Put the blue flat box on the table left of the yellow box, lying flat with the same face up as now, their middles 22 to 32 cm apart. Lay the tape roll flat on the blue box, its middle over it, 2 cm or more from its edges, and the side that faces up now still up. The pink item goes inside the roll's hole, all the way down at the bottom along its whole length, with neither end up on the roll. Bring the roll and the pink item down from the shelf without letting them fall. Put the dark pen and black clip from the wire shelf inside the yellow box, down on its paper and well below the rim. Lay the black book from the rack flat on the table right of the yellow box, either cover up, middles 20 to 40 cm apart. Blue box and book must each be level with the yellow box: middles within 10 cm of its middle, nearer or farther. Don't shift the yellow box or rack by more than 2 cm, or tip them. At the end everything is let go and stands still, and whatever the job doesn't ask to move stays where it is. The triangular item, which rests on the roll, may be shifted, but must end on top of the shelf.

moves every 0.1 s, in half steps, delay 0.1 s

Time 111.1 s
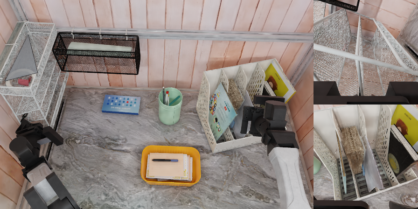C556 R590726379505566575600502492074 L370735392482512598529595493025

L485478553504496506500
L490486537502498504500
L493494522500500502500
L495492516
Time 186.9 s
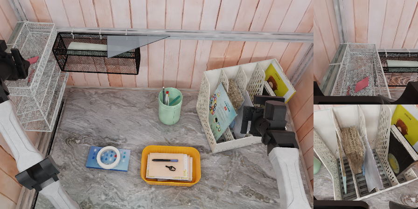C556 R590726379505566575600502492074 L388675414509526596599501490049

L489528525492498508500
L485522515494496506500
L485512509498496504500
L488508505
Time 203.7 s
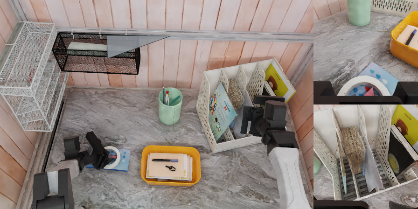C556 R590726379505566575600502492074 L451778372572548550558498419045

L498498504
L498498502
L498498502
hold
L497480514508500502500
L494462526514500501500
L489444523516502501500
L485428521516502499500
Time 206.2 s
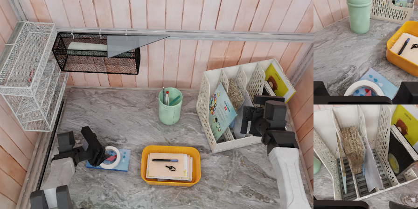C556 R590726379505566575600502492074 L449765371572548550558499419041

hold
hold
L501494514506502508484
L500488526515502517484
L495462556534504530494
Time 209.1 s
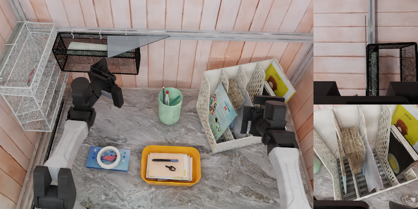C556 R590726379505566575600502492074 L451690430547498588500600502025

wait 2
L506500506500498500500
L513500511
L522502525
L524504537
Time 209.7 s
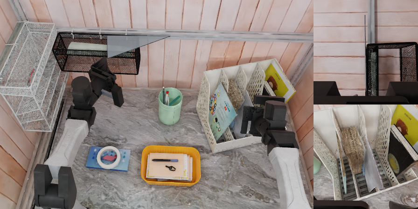C556 R590726379505566575600502492074 L451689432547498588500600503025

L530506540
L530506540
L520502531
L511500521
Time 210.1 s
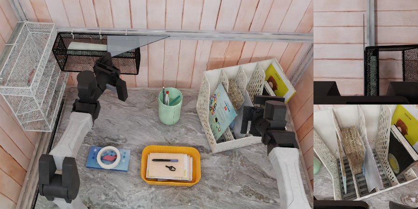C556 R590726379505566575600502492074 L455690439547498588500600502025

L507500512500498500475
L506500506500498500475
L506502502500498500490
L506504502
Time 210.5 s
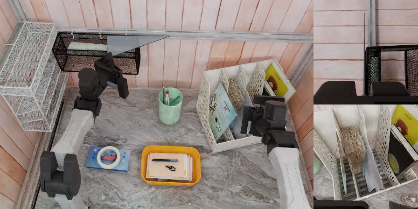C556 R590726379505566575600502492074 L455690440547497588500600503001

L506506502
L506504502
L506504502
L506504502
L504504502
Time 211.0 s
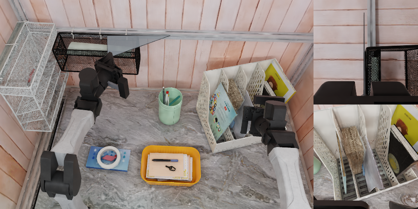C556 R590726379505566575600502492074 L456690440546498589500600503001

L504504502
L502504502
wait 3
L500496500
L500492500
L499462490502502500499
L497436478504500500499
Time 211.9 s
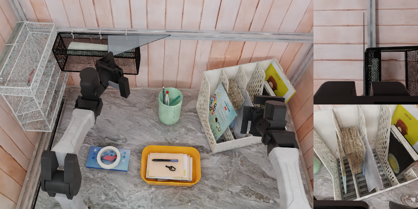C556 R590726379505566575600502492074 L456689440546499589500600502001

L490418467506502500499
L483400457510504499499
L487408459512502499499
L496414460512500499499
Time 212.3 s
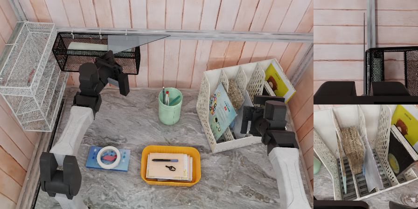C556 R590726379505566575600502492074 L456686440547503588499600497001

L494426464512500497499
L490436469512500497499
L490442469512500497499
L490442469512500497499
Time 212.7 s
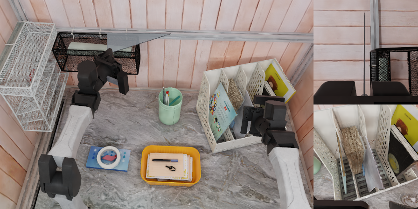C556 R590726379505566575600502492074 L456684439547503588499600497001

L490442469512500497499
L490442469512500497499
L492448472510500497499
L495464482508500500499
L498486494
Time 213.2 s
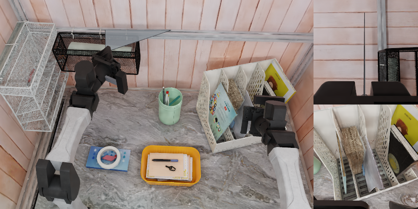C556 R590726379505566575600502492074 L455676435547498588500600503001

L500506504
L500512506
L500512506
L482526499492492500499
L463540492488482501499
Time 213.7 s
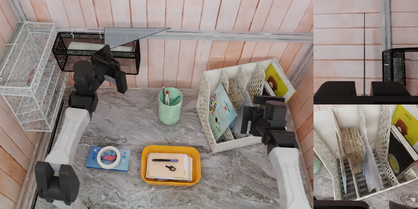C556 R590726379505566575600502492074 L455676435546498589499600502001

L432526466488466501499
L402508442490452499499
L389486423494440496499
L385476415496432494499
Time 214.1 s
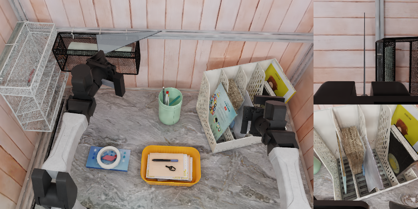C556 R590726379505566575600502492074 L445676427531503595499600498001

L379472413498422494499
L371472418500414494499
L378498433496410496499
L380514445492406496499
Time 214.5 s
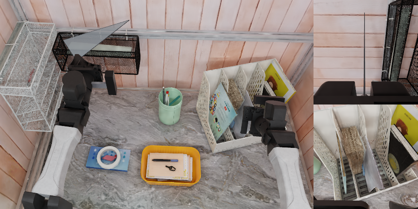C556 R590726379505566575600502492074 L426669412487502599500600498001

L389514455492402496499
L398508464496400494499
L402516476496396494499
L405528482494392492499
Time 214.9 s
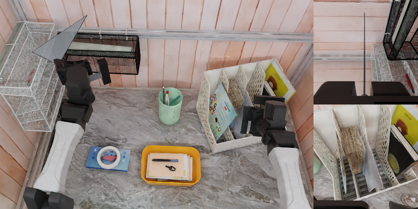C556 R590726379505566575600502492074 L412667408448504585502600497001

L419534483493402490499
L435534480497414488499
L449532477503434484499
L463532480511452479499
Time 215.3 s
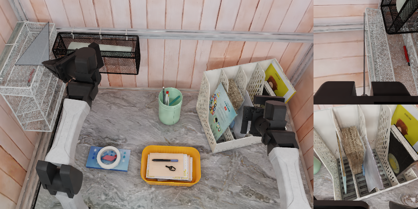C556 R590726379505566575600502492074 L402671406417514553508599488001

L475540491513470475499
L487548509516482471499
L494534508519488475499
L498520504519492481499
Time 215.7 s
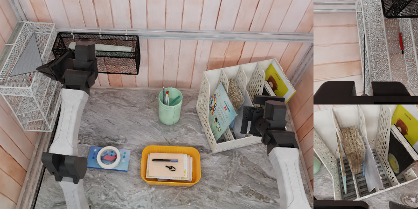C556 R590726379505566575600502492074 L400674403413522545519598490001

L500514506515494489499
L499514510510496493499
L499520514
L499520514
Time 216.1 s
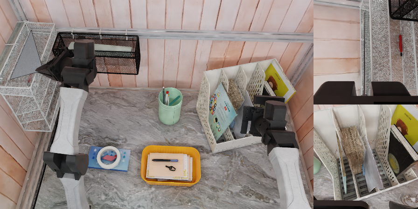C556 R590726379505566575600502492074 L400673402414522546523597498001

L499522516
L499522516
L499520514
L498514508
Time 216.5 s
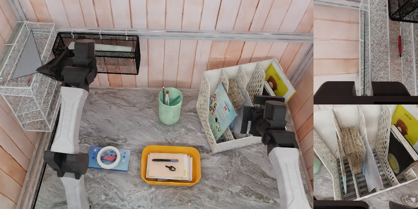C556 R590726379505566575600502492074 L400675403414523545524597497001

L498506504
hold
hold
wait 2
L500502500498500500528
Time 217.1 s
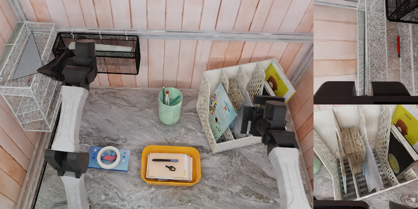C556 R590726379505566575600502492074 L400676404413523545524597497004

L500502500498500500528
L500500500500500500521
hold
hold
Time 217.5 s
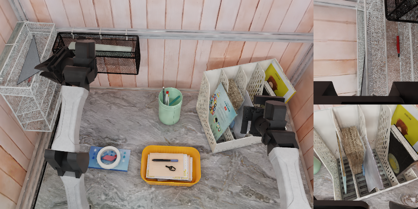C556 R590726379505566575600502492074 L400676404413523544524597496029

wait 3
L508496498
L518492495500500504500
L527490488
L535488482
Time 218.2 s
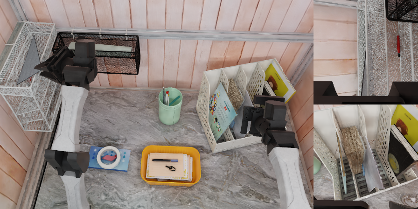C556 R590726379505566575600502492074 L400675403413523544524597497029

L552484473
L562480470506500502500
L566482464512504499500
L566488458516508497500
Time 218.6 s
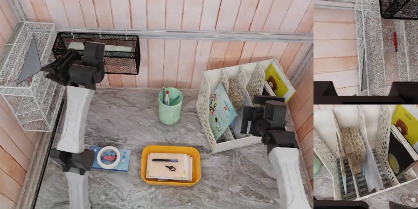C556 R590726379505566575600502492074 L411674399414523546522597493029

L557500454516520493500
L547504447517530489500
L536500434519536487500
L532500432515540489500
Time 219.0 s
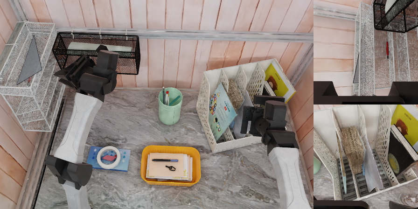C556 R590726379505566575600502492074 L418676395421521558528596503029

L535508442510542493500
L537518454506542498500
L530516472504532498500
L519510483502524498500
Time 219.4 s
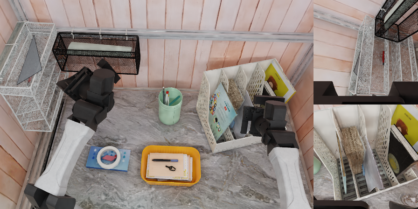C556 R590726379505566575600502492074 L423677387435518574535593508029

L511506491500514498500
L510506491498510500500
L507504490498508502500
L505504490498506502500
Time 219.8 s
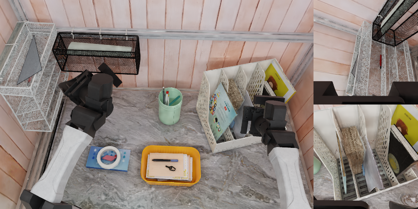C556 R590726379505566575600502492074 L423677388438518576537592508029

L505502488496506502500
L505502488496506502500
L503500488
L500500492
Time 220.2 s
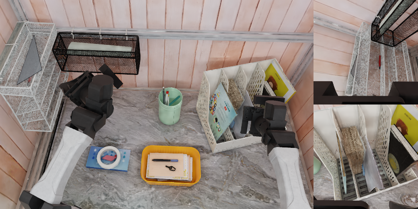C556 R590726379505566575600502492074 L424678387439519577537593507029

L500502496
L500504500
L502504502
hold
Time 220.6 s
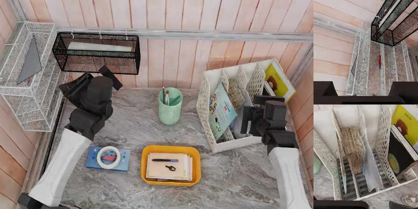C556 R590726379505566575600502492074 L424678386440519578537593506029

hold
hold
hold
R516504499502494500473
R532508500506486500473
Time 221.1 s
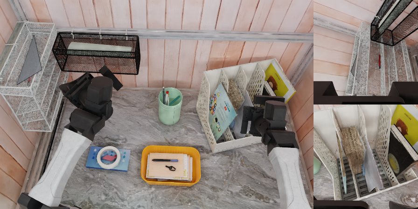C556 R590726379505566575600502492060 L424678386440519578537593506029

R569522508520476501488
R591538511530466500509
R601562510534460504500
R593580512536452506500
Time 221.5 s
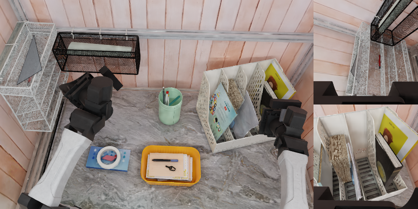C556 R609729383502551586600502496046 L424678386440519578537593506029

R577586513539450508500
R565588510537450512500
R534560506529456512500
R514528505523464511500
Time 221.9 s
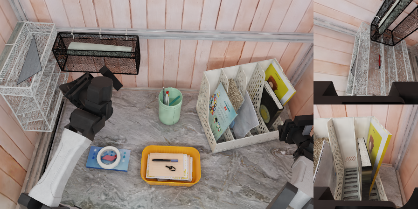C556 R629742387486529595599502514047 L424678386440519578537593506029

R490506503514472507500
R484504499506482506500
R488506497502488504500
R494508498502494502500
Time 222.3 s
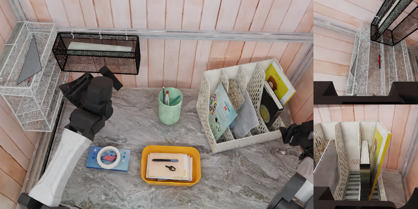C556 R628741387477524594597503523047 L424678386440519578536593506029

R498508498
R500512496
R500514496
R500512496
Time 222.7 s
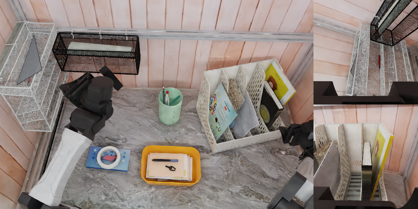C556 R628742387476523594597503524047 L424678386440519578536593505029

R500508498
hold
hold
hold
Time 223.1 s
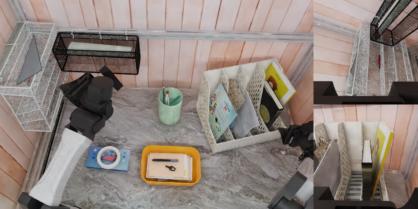C556 R628742387476523594597504524047 L424678386440519578536593505029

hold
R492498506502498502489
R483498513506496506489
R477498521515496509500
R473502526519496515500
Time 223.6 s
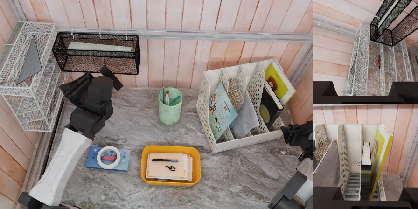C556 R629741389477517596597497524037 L424678386440519578536593505029

R472508534517500521500
R472516538516502527500
R477506549514502525500
R484496561511502521500
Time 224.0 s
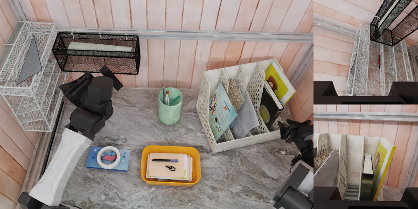C556 R626741395474501597597496526035 L424678386440519578536593505029

R486494563507504518500
R490484565505504512500
R494474564506504504500
R498470562506506500500
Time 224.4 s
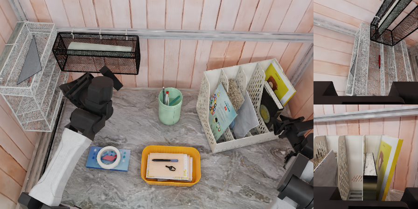C556 R623744403474499596596502526035 L424678386440519578536593505029

R497474558506506500500
R497476554504506500500
R498492536500504502500
R499502520498502504500
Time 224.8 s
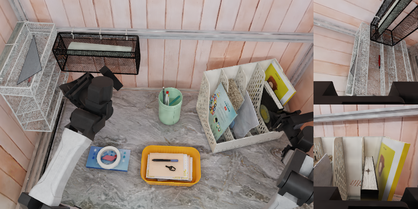C556 R622744409474499597597502526035 L424678386440519578536593505029

R501500514
R501494512
R501488512
R499486512
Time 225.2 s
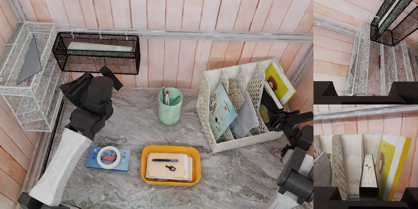C556 R622745409475500597597503525035 L424678386440519578536593506029

R501486512
R501486512
R501488512
R499488510
R498492508
R500496504
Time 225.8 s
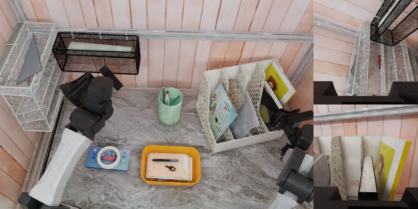C556 R622744410475499597597503525035 L424678386440519578536593506029

hold
hold
R500500500500500500465
R500500500500500500465
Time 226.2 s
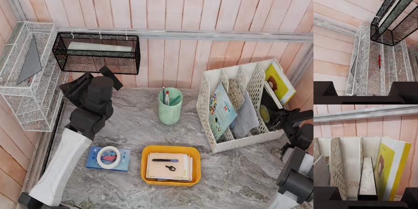C556 R621744411475499597597504525023 L424678386440519578536593506029

R500502500500500498478
R502500500500500498479
R502500500500500498479
R502500500502500498479
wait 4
R502484502504500498490
R504466504506500498490
R504448504506500498490
R504428502508500498490
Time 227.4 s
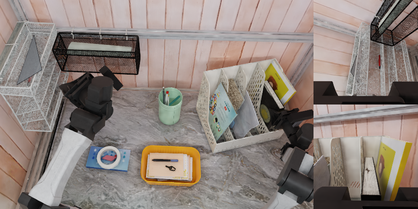C556 R622743411475500597597505525022 L424678386440519578536593506029

R504398498508500496490
R504368492512500495490
R504334492515498491490
R502308494521496485490
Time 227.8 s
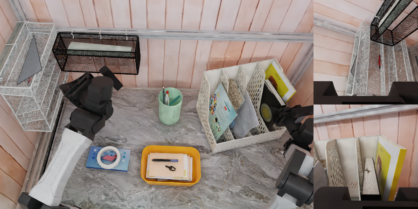C556 R623737412476506597597511524021 L424678386440519578536593506029

R502296492525496484490
R497298488527496482490
R493338486521498489490
R487380487516498493490
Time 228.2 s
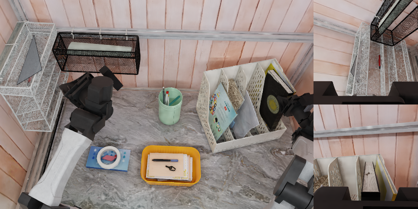C556 R624721413476503597597507524021 L424678386440519578536593506029

R487412487514498495490
R489424487514498493490
R489420487516498493490
R489420487516498493490
